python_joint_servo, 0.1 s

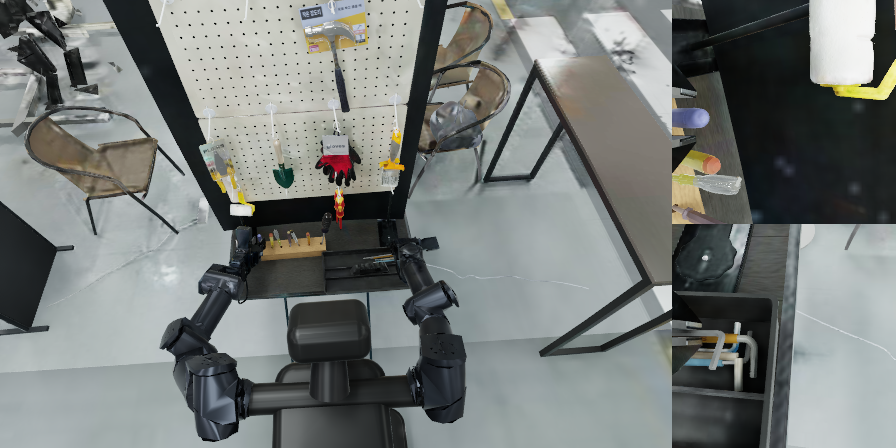R joints -47 -10 30 -21 -120 3 -43, 603 -273 38, 36 2 -93, -93 -7 -36, 6. L joints -32 32 -42 -61 46 15 2, 646 259 129, 83 -20 -52, -24 -97 -1, 29. Camera -159 -25 1448, 55 -1 -84, -6 -100 -3
right.servo_j([-0.820, -0.171, 0.531, -0.361, -2.089, 0.060, -0.747])
right.gripper.move(0.006)
left.servo_j([-0.561, 0.558, -0.738, -1.071, 0.801, 0.270, 0.029])
left.gripper.move(0.029)

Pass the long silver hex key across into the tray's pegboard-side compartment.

right.servo_j([-0.868, -0.147, 0.543, -0.275, -2.095, 0.071, -0.717])
right.gripper.move(0.018)
left.servo_j([-0.614, 0.500, -0.750, -0.954, 0.775, 0.243, -0.007])
left.gripper.move(0.030)
